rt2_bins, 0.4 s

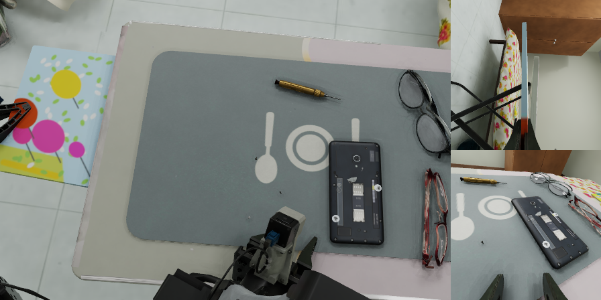R 212 -71 19, 87 -31 -38, -26 -95 18, 41. L 316 382 -22, 78 -62 -6, 9 2 100, 5. Camera -1 -23 860, 35 9 -93, 25 -97 0

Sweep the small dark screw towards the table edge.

0 141 151 128 128 128 128 140 128 128 128 128 128 128 255
